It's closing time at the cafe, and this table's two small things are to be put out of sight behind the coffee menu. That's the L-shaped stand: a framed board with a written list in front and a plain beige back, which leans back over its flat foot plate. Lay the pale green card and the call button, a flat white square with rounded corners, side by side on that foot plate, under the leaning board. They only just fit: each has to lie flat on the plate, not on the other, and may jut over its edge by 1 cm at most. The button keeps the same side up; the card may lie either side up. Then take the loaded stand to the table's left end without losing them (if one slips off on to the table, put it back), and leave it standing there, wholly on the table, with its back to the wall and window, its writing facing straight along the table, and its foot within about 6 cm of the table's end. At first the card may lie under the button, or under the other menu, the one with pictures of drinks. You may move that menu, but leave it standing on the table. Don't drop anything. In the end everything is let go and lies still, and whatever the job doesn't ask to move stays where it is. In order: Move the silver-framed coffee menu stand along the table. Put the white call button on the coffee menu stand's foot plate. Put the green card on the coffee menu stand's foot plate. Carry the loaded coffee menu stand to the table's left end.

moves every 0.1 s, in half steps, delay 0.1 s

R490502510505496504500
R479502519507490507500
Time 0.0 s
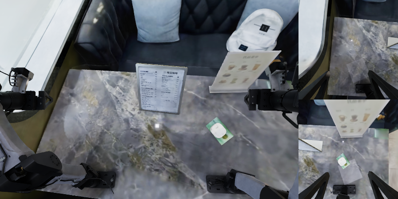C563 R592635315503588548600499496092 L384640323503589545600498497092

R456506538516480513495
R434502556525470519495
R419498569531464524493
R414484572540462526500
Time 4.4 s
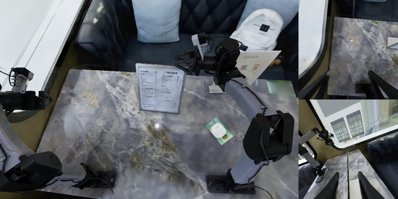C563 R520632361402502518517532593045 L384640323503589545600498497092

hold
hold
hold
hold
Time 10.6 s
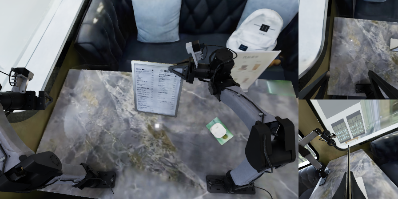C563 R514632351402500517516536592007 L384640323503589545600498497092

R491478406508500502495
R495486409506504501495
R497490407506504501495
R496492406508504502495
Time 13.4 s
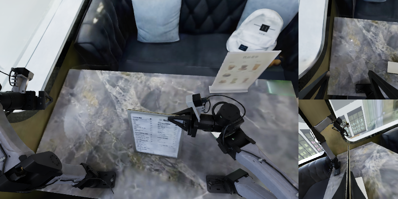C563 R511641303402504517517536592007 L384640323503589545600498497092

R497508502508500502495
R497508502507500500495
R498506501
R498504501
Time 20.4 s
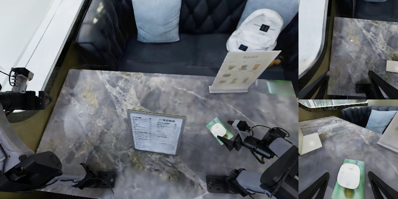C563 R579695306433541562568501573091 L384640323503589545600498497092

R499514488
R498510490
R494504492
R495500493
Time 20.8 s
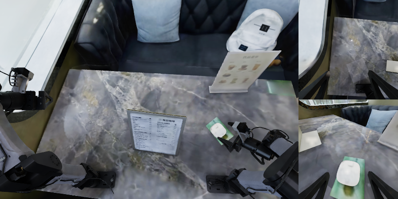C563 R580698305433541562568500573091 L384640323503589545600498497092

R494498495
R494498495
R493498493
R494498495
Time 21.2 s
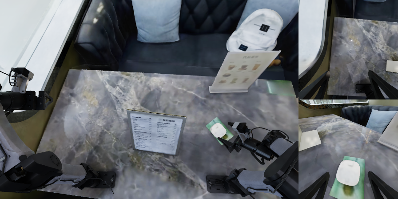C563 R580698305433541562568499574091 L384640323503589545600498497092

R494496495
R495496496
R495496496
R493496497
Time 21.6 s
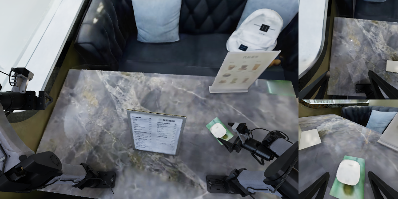C563 R580698305433541562567497574091 L384640323503589545600498497092

R493494497
R494494499
R497494499
R498496501
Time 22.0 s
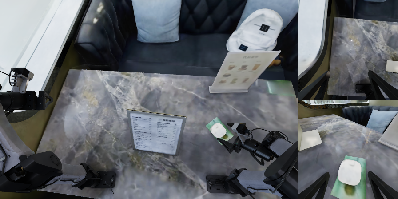C563 R579698304433541562567499574091 L384640323503589545600498497092

R498496501
hold
hold
hold
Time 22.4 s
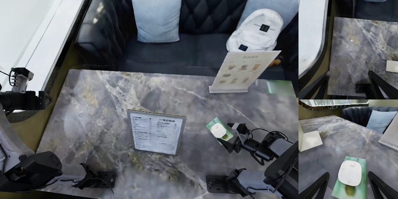C563 R579698304432540562567500574091 L384640323503589545600498497092

hold
R501512504
R503522508
R503522508
R507526510502502496500
R509524513504502492500
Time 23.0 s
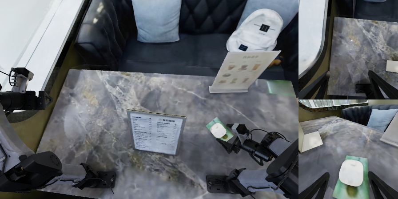C563 R579700304432540561568503573091 L384640323503589545600498497092

R509526513504502492500
R509520513506500491500
R508520512507500493500
R508522512507498493500
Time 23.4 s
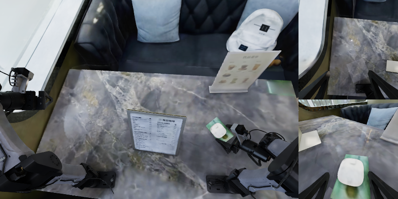C563 R579702304433540562569503572092 L384640323503589545600498497092

R507524510505498494500
R507520510506498491500
R507512510508498490500
R507508510508498490500
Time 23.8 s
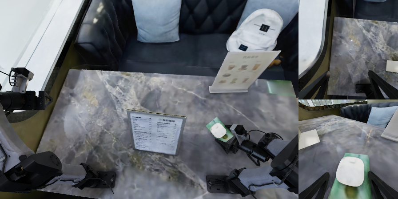C563 R579705304433540562569504572092 L384640323503589545600498497092

R506508508507498493500
R506506508505498494500
R506506508505498494500
R505506507505498494500
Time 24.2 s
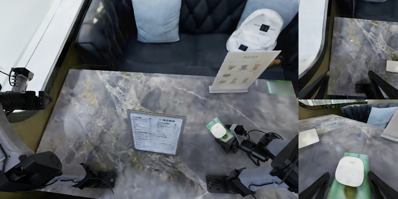C563 R579705305433540562569503572092 L384640323503589545600498497092

R506504505504500495500
R504502502
R501500502501500497467
R500500500500500500467
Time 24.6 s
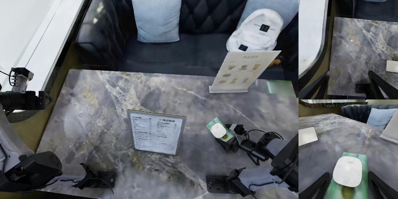C563 R580706306434540563569499573084 L384640323503589545600498497092

R499500498500500500482
R499500498498500501492
R499500498498500501492
R499500498498500501492
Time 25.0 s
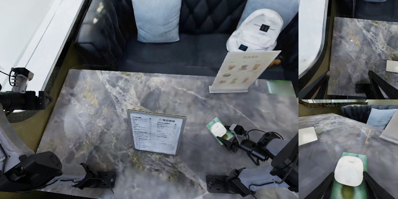C563 R580706306434540563569499573067 L384640323503589545600498497092

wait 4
R497488502503500505490
R493474505507500510490
R474458508511494512490
R456442511513488515490
R435438511510478510490
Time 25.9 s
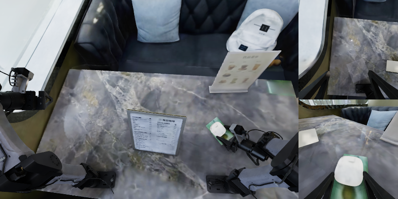C563 R578704306431537562567499574067 L384640323503589545600498497092

R424440509502474510490
R420448504497474509490
R420456504493474507490
R421460506493474505490
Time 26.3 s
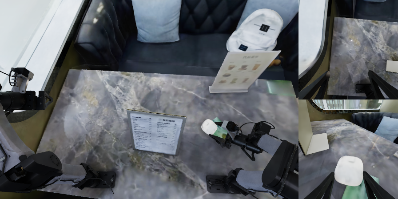C563 R565696307421535550553498585067 L384640323503589545600498497092

R423464512497474502490
R426470520499474498490
R428474526501476497490
R428474533504476495490
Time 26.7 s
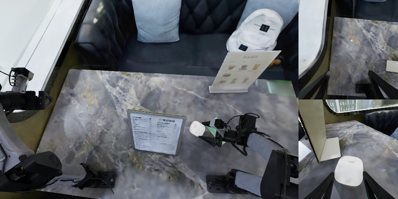C563 R549693305412535531536507593067 L384640323503589545600498497092

R429474542510476493490
R427478548512476492490
R424486548510478493490
R448490544510486493490
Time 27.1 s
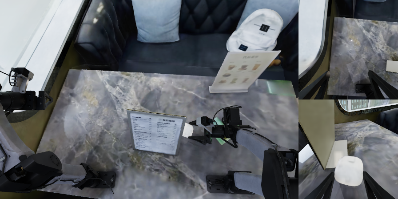C563 R535691305408536513518510598067 L384640323503589545600498497092

R446494542513488494490
R436496542514484495490
R417500538515476497490
R435496540516484499490
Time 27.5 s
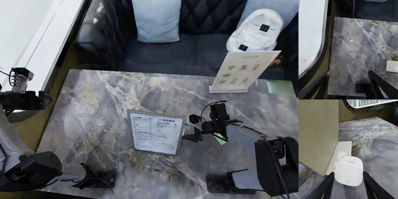C563 R525693305407538500505513599067 L384640323503589545600498497092

R437496539519484499490
R432500535522482500490
R413506533522474500490
R434502531520482501490
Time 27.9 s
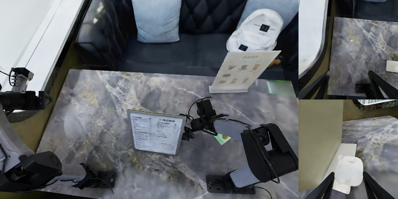C563 R514695305409539487492513599067 L384640323503589545600498497092

R438504530521484502490
R443504527524484503490
R438508526524480503490
R441506524524482503490
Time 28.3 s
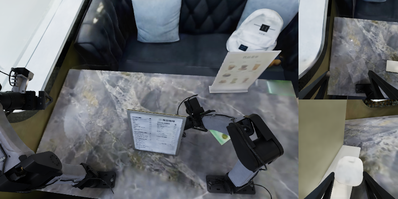C563 R505698305411539477481512597067 L384640323503589545600498497092

R454504525522486504490
R463504521518488502490
R469504519517490503490
R471502518516492501490
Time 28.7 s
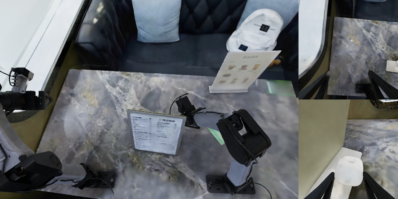C563 R498699306412539472472507596067 L384640323503589545600498497092

R474504515513492501490
R474502515513494501490
R475504517513494501490
R479504515513494501490
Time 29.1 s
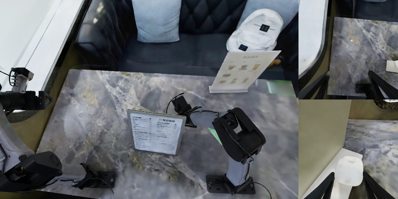C563 R495700305413539469468505595067 L384640323503589545600498497092

R481502518513496501490
R486500519511498502490
R488498518510500500490
R491498518510500500490
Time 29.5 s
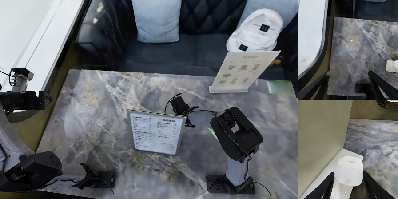C563 R494701305414539467466504594067 L384640323503589545600498497092

R491498518510500500490
R491498518510500500490
R491498516508500502490
R494500509506500501490
R496502505
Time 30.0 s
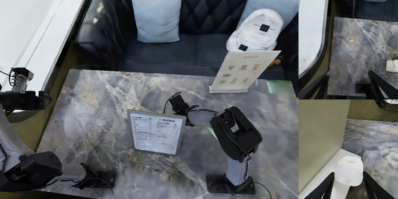C563 R493700307414540469466502594067 L384640323503589545600498497092

hold
hold
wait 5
R484502491
R473508482503498501490
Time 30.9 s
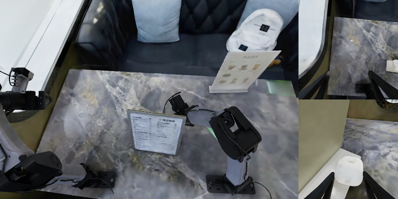C563 R492701307414541469466501594067 L384640323503589545600498497092

R474508484
R477516482
R485520486
R486524483495504496490
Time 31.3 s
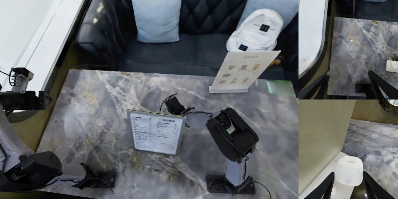C563 R487701305414540467463497593067 L384640323503589545600498497092

R489524481495504496490
R495522486495504496490
R502524492495504496490
R505526494495504496490
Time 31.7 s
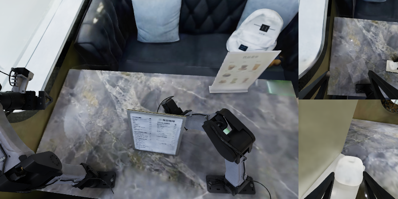C563 R484702303415540467463498593067 L384640323503589545600498497092

R508530494497504495490
R507530493497504495490
R509524492497504495490
R509520492495502496490
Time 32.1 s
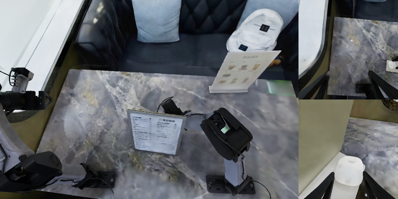C563 R484705303415541468464498593067 L384640323503589545600498497092

R509516492495502496490
R509514492495502496490
R509514492495502496490
R509514492495502496490
R509514492495502496490
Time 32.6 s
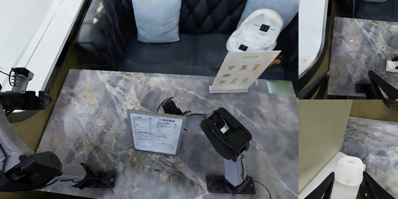C563 R484705303415541468464498593067 L384640323503589545600498497092

R509514492495502496518
R509512492495502496518
R505510494497502495513
hold
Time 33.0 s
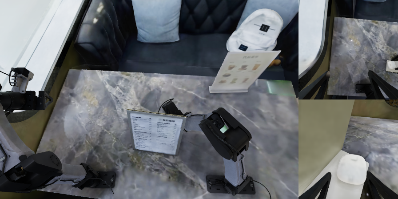C563 R485707302415541467464500593083 L384640323503589545600498497092

R498498504
R498498504
R498498504
R498498504
R498498504
R498498504
R498498504
R498498504
R498498504
R498498504
R499498503
R499498503
R499498503
R499496503
R499496503
R506482505499500506500 L519498499504506495500
R516466509498500511500 L537496497507510493500
R534456518496500512500 L566492493514518485495
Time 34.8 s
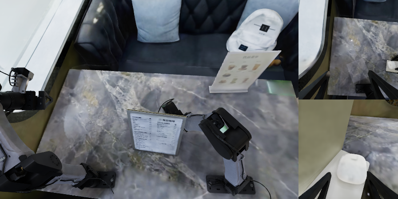C563 R485707301415542467465501594083 L384640323504589545600497497092

R551448521496500512500 L588484490520526484495
R554446518495498513500 L590474496524528486500
R560438517495500513493 L597470499527530483500
R562432513493504515493 L598472500528530481500
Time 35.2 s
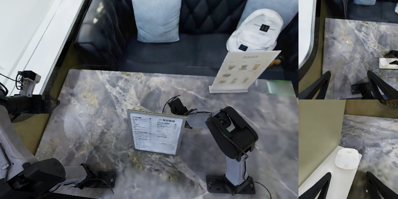C563 R492705307414543472469500595082 L394640321515586548599490488088

R565428513493506517500 L596476502525530480500
R567430509491514516493 L600474501527530479492
R569442498489518515493 L603472502527532479492
R566450491486522512500 L601472498527530479500
